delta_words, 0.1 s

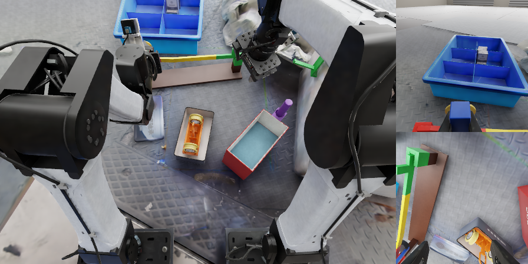R 130 461 382, -11 97 22, 48 25 -84, 66. L -161 458 461, -13 19 97, 99 0 13, 16. Camera 659, 0 92 39, 100 0 0

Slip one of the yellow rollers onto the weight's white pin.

R tipaway 0 close 1 L right 1 down 4 near 1 tipnear 1 close 16
